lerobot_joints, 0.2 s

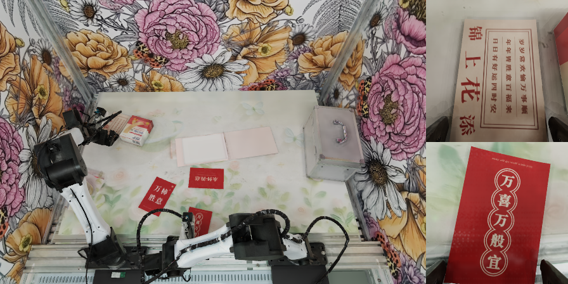R joints 96 124 83 -60 27 101, 49 54 19, 48 -12 -87, -9 -99 9, 95. L joints 24 130 87 -15 26 36, 517 444 22, 62 -21 -76, -34 -94 -1, 94. Camera -150 -13 966, 54 -1 -84, -2 -100 0
{"right_j1.pos": 95.6, "right_j2.pos": 123.9, "right_j3.pos": 83.3, "right_j4.pos": -59.8, "right_j5.pos": 27.3, "right_j6.pos": 100.6, "right_grip.pos": 99, "left_j1.pos": 23.9, "left_j2.pos": 130.1, "left_j3.pos": 86.8, "left_j4.pos": -14.9, "left_j5.pos": 26.0, "left_j6.pos": 35.8, "left_grip.pos": 99}

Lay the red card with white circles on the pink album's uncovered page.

{"right_j1.pos": 95.8, "right_j2.pos": 123.3, "right_j3.pos": 81.6, "right_j4.pos": -58.7, "right_j5.pos": 27.1, "right_j6.pos": 100.9, "right_grip.pos": 100, "left_j1.pos": 23.8, "left_j2.pos": 128.0, "left_j3.pos": 88.9, "left_j4.pos": -19.5, "left_j5.pos": 25.9, "left_j6.pos": 35.9, "left_grip.pos": 100}
